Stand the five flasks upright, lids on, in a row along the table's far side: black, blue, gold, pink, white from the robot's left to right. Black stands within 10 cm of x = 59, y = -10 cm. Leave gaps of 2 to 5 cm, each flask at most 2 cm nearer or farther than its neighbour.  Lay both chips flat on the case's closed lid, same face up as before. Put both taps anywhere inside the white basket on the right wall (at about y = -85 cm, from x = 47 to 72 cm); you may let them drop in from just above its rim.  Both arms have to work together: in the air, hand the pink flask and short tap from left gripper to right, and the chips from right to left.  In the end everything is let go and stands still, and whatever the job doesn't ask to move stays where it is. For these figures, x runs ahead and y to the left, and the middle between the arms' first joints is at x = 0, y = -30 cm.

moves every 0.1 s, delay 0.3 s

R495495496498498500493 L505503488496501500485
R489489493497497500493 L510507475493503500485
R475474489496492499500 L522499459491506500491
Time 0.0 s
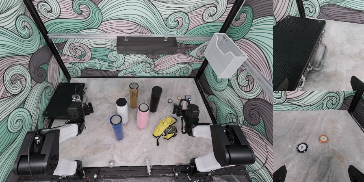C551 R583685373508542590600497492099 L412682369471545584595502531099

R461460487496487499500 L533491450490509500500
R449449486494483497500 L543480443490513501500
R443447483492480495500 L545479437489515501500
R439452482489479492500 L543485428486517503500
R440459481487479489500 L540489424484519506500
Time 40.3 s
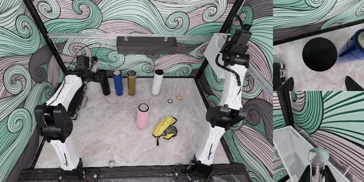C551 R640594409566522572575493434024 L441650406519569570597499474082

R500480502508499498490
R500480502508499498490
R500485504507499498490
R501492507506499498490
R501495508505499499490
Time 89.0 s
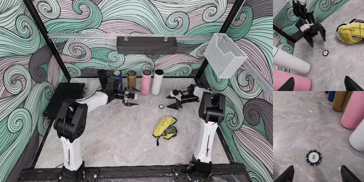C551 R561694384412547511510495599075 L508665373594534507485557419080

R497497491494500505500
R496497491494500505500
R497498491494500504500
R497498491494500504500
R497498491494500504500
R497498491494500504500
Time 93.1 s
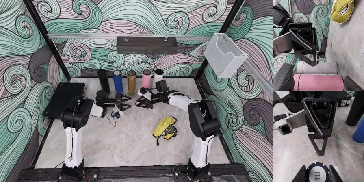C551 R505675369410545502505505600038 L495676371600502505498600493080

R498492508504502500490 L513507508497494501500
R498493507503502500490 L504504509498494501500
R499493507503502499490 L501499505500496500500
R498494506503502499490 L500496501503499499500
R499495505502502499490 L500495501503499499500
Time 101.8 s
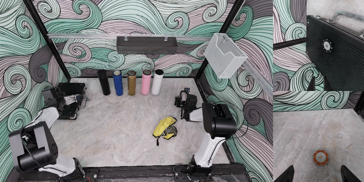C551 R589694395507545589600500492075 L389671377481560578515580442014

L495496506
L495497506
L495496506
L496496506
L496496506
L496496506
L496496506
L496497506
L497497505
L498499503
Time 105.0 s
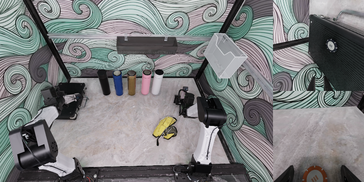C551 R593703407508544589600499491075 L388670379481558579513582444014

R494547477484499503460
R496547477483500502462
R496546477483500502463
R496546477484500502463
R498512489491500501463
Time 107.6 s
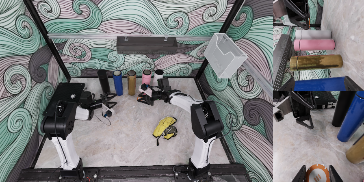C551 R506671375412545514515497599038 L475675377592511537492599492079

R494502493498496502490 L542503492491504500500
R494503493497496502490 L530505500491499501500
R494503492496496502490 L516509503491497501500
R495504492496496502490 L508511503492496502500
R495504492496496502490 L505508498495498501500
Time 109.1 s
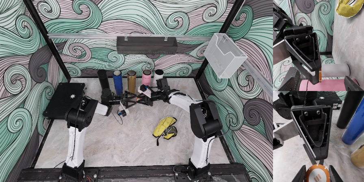C551 R505671374411544511510497599038 L504672374600499506500600503079

R497504493496498501490 L505509495495500501500
R497504494496498501490 L505510495494500502500
R498505494496498501490 L505510495494500502500
R498505494496498500490 L505510495494500502500
R498505494496498500490 L505510495494500502500
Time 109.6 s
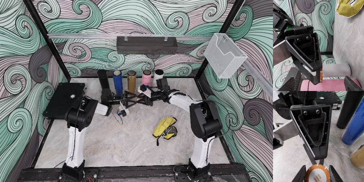C551 R505671374411544511510497599038 L504671374600499506501600505079

R498505494496499500490 L505510495494500502500
R498504495496499500490 L509512495490503503500
R498504495496499500490 L513514495486505504500
R498505495496498500490 L513513495488505504460
R498505495496498500490 L510512495491503503460
R498504495496498500490 L506514494491502502460
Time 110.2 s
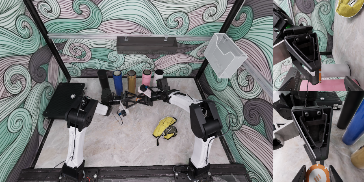C551 R505671373411544510510497599038 L504672374600499505500600503079

R498503495497499500490 L505513494492501502460
R498502495497499500490 L505512495493501502469
R498503495497499500490 L505509495494501502493
R498503495497499500490 L505509495494501502500
R498502496 L505510495493501502500
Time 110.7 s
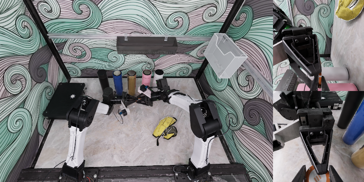C551 R505671373411544510510498599038 L506672374600501503499600500005

R499502495497499500521 L505509495493501502500
R499501494497499500521 L505509495494501502498
R507495491497499500519 L496506492495501501498
R515488487496499500500 L486502489496501501498
R526483488496500500500 L463507492492492504498
R536476492497501500500 L442510496489483506498
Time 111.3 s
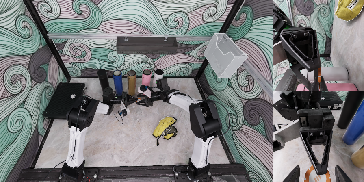C551 R505671373411544510510498600057 L506672374600501502499600500003

R549477507495507500526 L423506502490472509498
R555481519492512500526 L416505505491465511498
R563484528490517500514 L415509505491460513498
R568487532489519500500 L414515505489458514498
R568488537489519500500 L413519505487457514498
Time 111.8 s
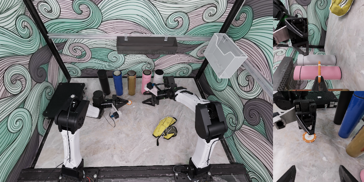C551 R517667376412545513515501599076 L486675372598507520495599490003

R566490541489519501500 L411521504485457514498
R555495545490517501500 L410521502484457514498
R545498547491515501500 L409522499482457513498
R529503538492511500500 L408518500482456512498
R518506527492508500500 L407515501482456511498
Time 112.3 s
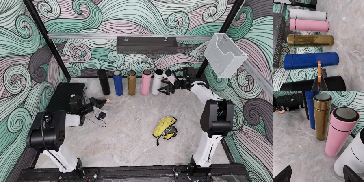C551 R545657395418545535540502592083 L451675374572523566489597477003

R509509511492505500500 L406518498480456509498
R505508503493504500500 L405519496479455508498
R504502502498502500500 L410523493478457505498
R503495504503501499500 L417528490477459502498
R503495504503501499500 L437529490482468500498
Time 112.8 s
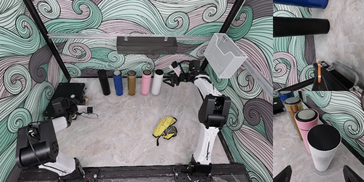C551 R554655409422545543549503587083 L414678377524543587495590457003

R503496503 L456529490486476499498
R503498502 L479532487490485499498
R503498501 L492532488494491499498
R503499501 L497522490497495499514
R503499500 L500516489497496499512
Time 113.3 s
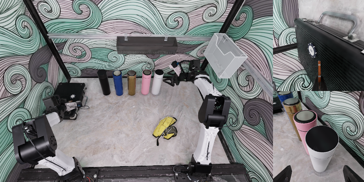C551 R555655410422544544550501587083 L387684376487559580511581442003

R503499500 L502512485496497498509
R503499500 L503504485498497498500
R503499500 L506505476497498497500
R503499500 L509506469495498496500
R503499500 L510500465495499497500
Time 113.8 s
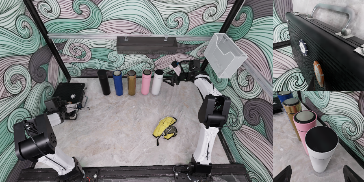C551 R555655410422544545550500587083 L386688375484560579513580442014

R502499500 L512494466496500497500
R502499500 L510487473497500498500
R502500500 L508484480498501498500
L509473480498499495540
L510461477499497492540
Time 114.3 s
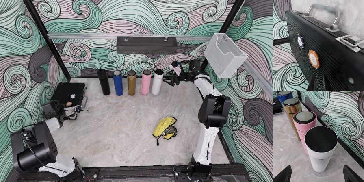C551 R555654411422544545550500587083 L387685366482560578514580441014

L512448474500494489540
L515446470500491486540
L515467472497492485536
L514487475495493485516
L510505482493495487500
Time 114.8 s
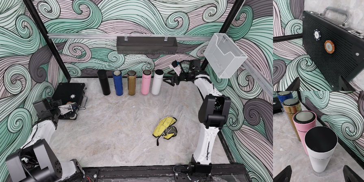C551 R555654411422544545550500587083 L388667360481557580518582446072

L507510487494497490500
L501503496499498496500
L495496504503499500500
L496495505503499500500
L497496504
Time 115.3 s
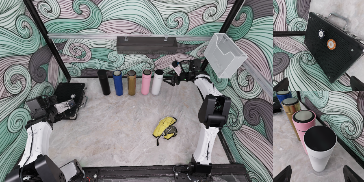C551 R555654411423544545550500586083 L391660355482560578530579446098

L500496502
L500496501
L501497501
L501497500
L501498500
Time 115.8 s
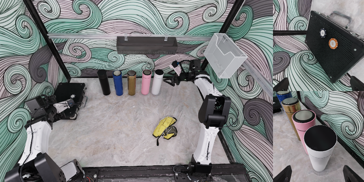C551 R555655411423544545550500586083 L389659356481559579530580447098

L501498500
L501498500
L501498500
L501498500
L501498500
L501498500
L501498500
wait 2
R495504506 L500498500
R490510512500501500500
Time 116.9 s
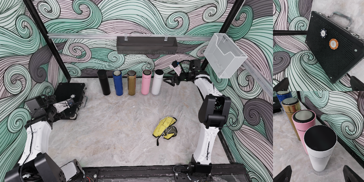C551 R555655411423544545550500586083 L389659356482559579531580448098

R475519522
R463531530
R460532528
R466526522
R482513515
R491504511
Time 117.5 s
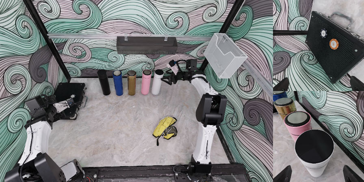C551 R550658416423544546551500586083 L389659356482558579531580448098

R496504508501502501460
R496507506500501501460
R496509504499501500460
R496510503499500500460
R497503501497500500460
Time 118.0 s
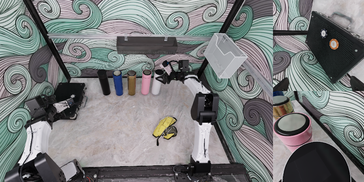C551 R543661420423544546551500586064 L389659356482558579531580448098

R499496499495500500460
R500493499496500501490
R500489498
R504491499
R511491501501498502490
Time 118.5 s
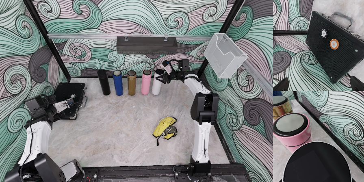C551 R543661420424546545552502585064 L389659356482558579531580448098

R510499503503498502490
R506509504505497502490
R499516502505496502490
R493520501504495502490
R493515500503496502490
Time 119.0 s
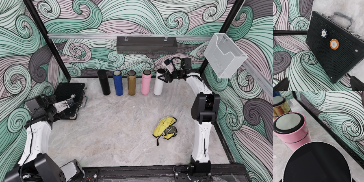C551 R547660420425548545554505584064 L389659356482558579531580448098

R494514499501497501490
R495516497499497501520
R495518496497498500520
R502510488496498500518
R508501481495498501500
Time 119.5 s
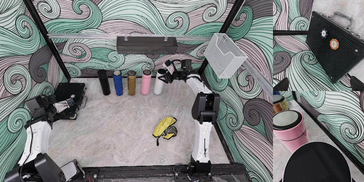C551 R548661421423544546552501585064 L389659356482558579531580448098

R526488469496498501516
R543472459498499501516
R552457449501500501509
R551452443501501502500
R533464450
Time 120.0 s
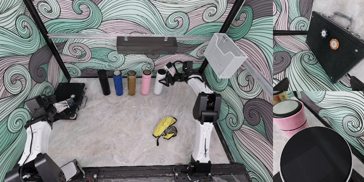C551 R553664417424548544553506585093 L389659356482558579531580448098

R516479461498498503500
R501495476497496503500
R493504484497496503500
R493502496501496502500
R494501505505496500500
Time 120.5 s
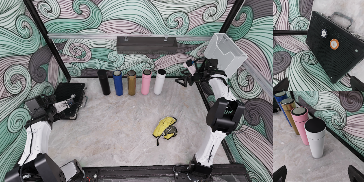C551 R574647403427546551559503581098 L389659356482558579531580448098

R494498506505496500500
R495498505505497501500
R495501503503497501500
R494505502501497502500
R494506500500497502500
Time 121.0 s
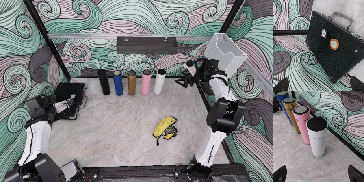C551 R574647403427546551558502582098 L389659356482558579531580448098

R494506500500497502500
R494506500500497502500
R494506500500497502500
R494506500500497502500
R494506500500497502500
R495507500
R496507500
R496506499
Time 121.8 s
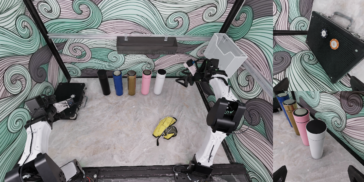C551 R574646403427544551557499582098 L389659356482558579531580448098

R496505499
R496505499
R496506499
R496506499
R496506499
R496505499
R496505499
R497505499
R498505499
R498505499
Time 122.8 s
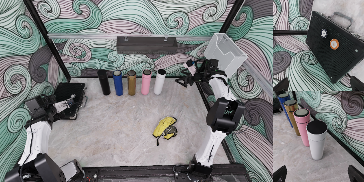C551 R573646403426544551556499583098 L389659356482558579531580448098

R498505499
R498505499
R498505499
R498503499
hold
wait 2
